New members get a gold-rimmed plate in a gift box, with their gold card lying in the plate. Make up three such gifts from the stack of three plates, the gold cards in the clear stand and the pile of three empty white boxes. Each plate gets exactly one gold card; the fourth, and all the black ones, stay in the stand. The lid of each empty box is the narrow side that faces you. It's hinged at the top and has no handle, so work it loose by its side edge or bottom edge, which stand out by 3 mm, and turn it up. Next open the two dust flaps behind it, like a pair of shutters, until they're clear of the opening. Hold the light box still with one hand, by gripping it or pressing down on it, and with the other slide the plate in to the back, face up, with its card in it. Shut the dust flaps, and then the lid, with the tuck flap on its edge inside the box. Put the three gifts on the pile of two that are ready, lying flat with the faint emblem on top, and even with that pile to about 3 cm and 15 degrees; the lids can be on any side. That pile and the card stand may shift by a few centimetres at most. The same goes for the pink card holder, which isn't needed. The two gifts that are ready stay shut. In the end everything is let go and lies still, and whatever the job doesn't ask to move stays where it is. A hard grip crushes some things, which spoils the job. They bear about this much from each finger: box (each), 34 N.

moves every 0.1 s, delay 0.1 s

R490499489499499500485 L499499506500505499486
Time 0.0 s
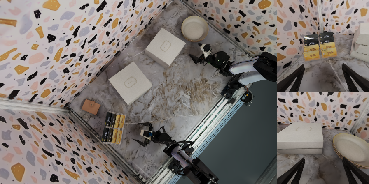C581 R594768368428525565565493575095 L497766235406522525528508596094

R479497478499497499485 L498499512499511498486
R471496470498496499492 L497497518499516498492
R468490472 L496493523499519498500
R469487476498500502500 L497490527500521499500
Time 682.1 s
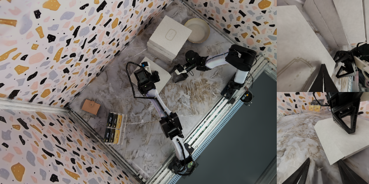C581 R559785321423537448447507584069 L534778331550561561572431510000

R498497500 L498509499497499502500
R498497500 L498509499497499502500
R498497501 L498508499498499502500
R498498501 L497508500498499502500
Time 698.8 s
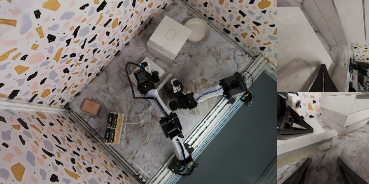C581 R553785316454537581588505548069 L534778330551560561571430510000

R505503509503502495500 L497509500497498503500
R505503508503501496500 L497509500497498503500
R505502505503501496500 L497509500497498503500
R504501503502501498500 L497508500497498503500
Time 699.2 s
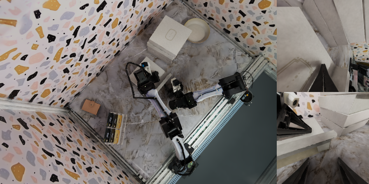C581 R554785317456537582588502547069 L534778330551560561571430510000

R504500502 L497509500497498503500
R503500501 L497509500497498503500
R502499501 L497509500497498503500
L497509500497498503500
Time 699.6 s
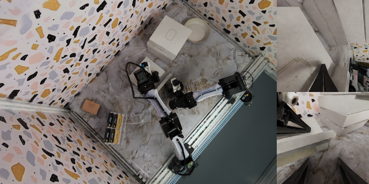C581 R555785318457537582588499547069 L534778330551560561571430510000

L497509500497498503500
L497509500497498503500
L497509500497498503500
R497501504 L497509500497498503500
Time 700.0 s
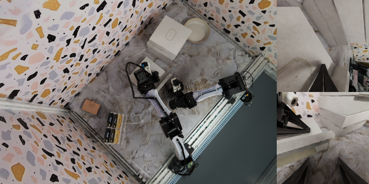C581 R555785318457536583589500546069 L534778330551560561571430510000

R493501508 L497509500497498503500
R490501512 L497509500497498503500
R488502513 L497509500497498503500
R487501512 L497509500497498503500
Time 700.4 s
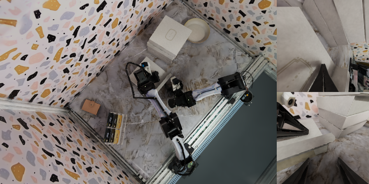C581 R553786322458535584590499545069 L534778330551560561571430510000

R486502510 L497509500497498503500
R490501509 L497509500497498503500
R495501507 L497509500497498503500
R500502506498498500500 L497509500497498503500
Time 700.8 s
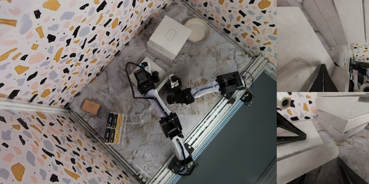C581 R552786325459534585590498544069 L534778330551560561571430510000

R502501507497498501500 L497509500497498503500
R503499507497498501500 L497509500497498503500
R503497507497497502500 L497509500497498503500
R501494505497497502500 L497509500497498503500
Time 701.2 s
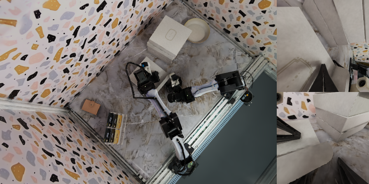C581 R554788328460534585590497544069 L534778330551560561571430510000

R497492503497497502500 L497509500497498504500
R498492496496497502500 L497509500497498503500
R501492492496497502500 L497509500497498503500
R504491490496497502500 L497509500497498503500
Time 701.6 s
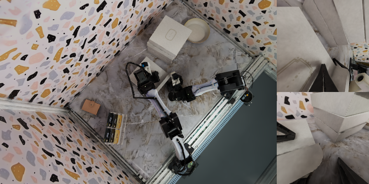C581 R555788330461534585590496543069 L534778330551560561571430510000

R506491488496497502500 L497509500497498503500
R508491489496497502500 L497509500497498503500
R510491490497497503500 L497509500497498503500
R512491494497497503500 L497509500497498503500
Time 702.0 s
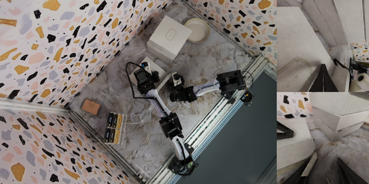C581 R559788328461535585590496544069 L534778330551560561571430510000

R512491497497498503500 L497509500497498503500
R510491500497498504500 L497509500497498503500
R509491501497498505500 L497509500497498503500
R508492505497498505500 L497509500497498503500
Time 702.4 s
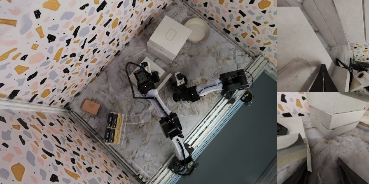C581 R564788329461535585590495544069 L534778330551560561571430510000

R505492507497497504500 L497509500497498503500
R503492510497497504500 L497509500497498503500
R501493512497497503500 L497509500497498503500
R498493507496497503500 L497509500497498503500
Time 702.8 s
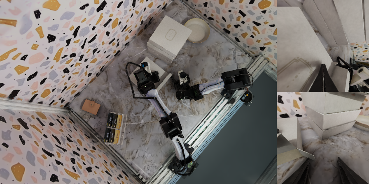C581 R568788333461534586590496543069 L534778330551560561571430510000

R494493500496496503500 L497509500497498503500
R498487484496495503500 L497494500499498504500
R503480471496495503500 L497479500501498504500
R498478460495488501500 L497464500503498505500
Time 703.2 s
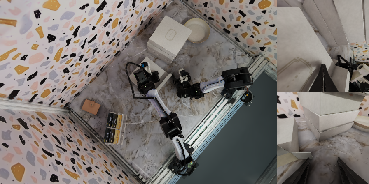C581 R569787333460535585590496544069 L534778330551560561571430510000

R491479454494482500500 L497449501505498506500
R491485470494486500500 L497450501505498506500
R487490471494483497500 L497440504509499506500
R483492467493479496500 L497429508514499506500
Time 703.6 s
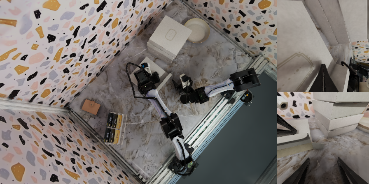C581 R567782323451537579584497554069 L534778328550564558571431515000

R484493470493481497500 L496429510515500506500
R487492476494485500500 L496429512516500506500
R490493485495490502500 L497429514518501506500
R493493488496493502500 L496429515519501506500
